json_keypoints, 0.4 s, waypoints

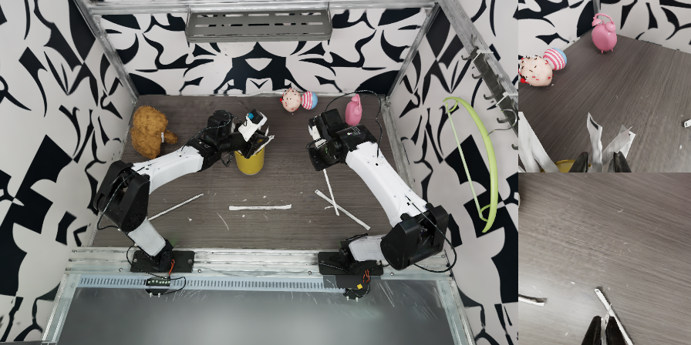R 279 -209 191, 40 4 -92, 33 -94 11, 5. L 362 -25 193, 47 -78 -42, -86 -50 -3, 20. Camera -192 -35 917, 50 3 -86, 1 -100 -2
{"right": {"points": [230.7, -213.3, 300.5, 274.5, -197.3, 189.2, 282.8, -220.9, 191.9]}, "left": {"points": [306.2, 68.3, 244.0, 344.7, -35.2, 192.8, 379.5, -14.9, 193.9]}}

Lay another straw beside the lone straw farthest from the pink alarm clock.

{"right": {"points": [245.7, -225.2, 237.5, 250.4, -219.9, 117.1, 265.4, -239.5, 119.4]}, "left": {"points": [308.1, 65.0, 253.4, 356.5, -35.0, 206.6, 376.9, -22.7, 207.5]}}
